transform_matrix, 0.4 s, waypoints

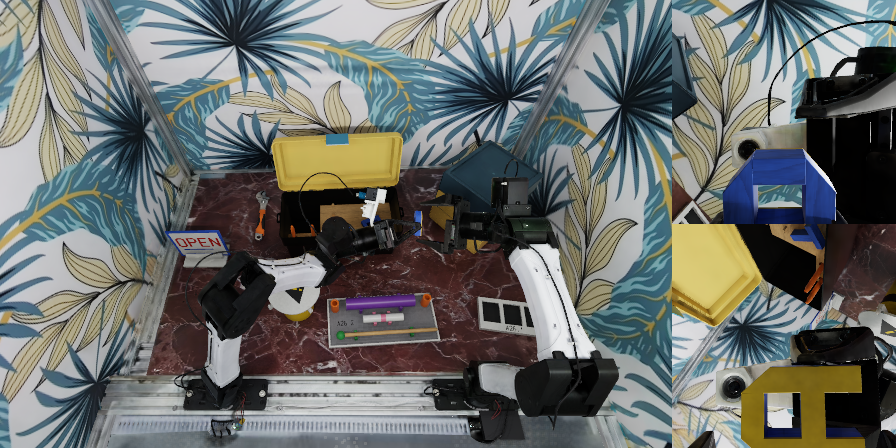R 303 -168 312, 39 81 -44, -82 9 -56, 78. L 307 -150 289, 15 -96 22, -56 9 82, 44. Camera -146 11 974, 56 2 -83, 0 -100 -2
right matrix: 0.414 -0.822 0.390 0.303 -0.578 0.093 0.810 -0.168 -0.703 -0.561 -0.437 0.312; gripper: 0.078
left matrix: 0.815 -0.559 0.155 0.307 0.248 0.094 -0.964 -0.150 0.524 0.824 0.215 0.289; gripper: 0.044

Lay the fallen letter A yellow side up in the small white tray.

right matrix: 0.415 -0.822 0.390 0.304 -0.579 0.092 0.810 -0.167 -0.702 -0.562 -0.438 0.310
left matrix: 0.815 -0.559 0.155 0.307 0.248 0.095 -0.964 -0.150 0.524 0.824 0.216 0.289; gripper: 0.037
